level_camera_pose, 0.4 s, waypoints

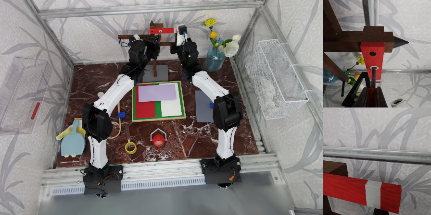R 65 629 732, -27 -9 96, 96 0 27, 0. L -20 602 677, 46 1 89, 0 -100 1, 12. Camera 987, -1 89 45, 100 1 0
R516657433473491596596500527000 L495650419546501589500400501012

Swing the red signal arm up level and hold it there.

R516657433473492596596500527000 L495651424545501589500400501000
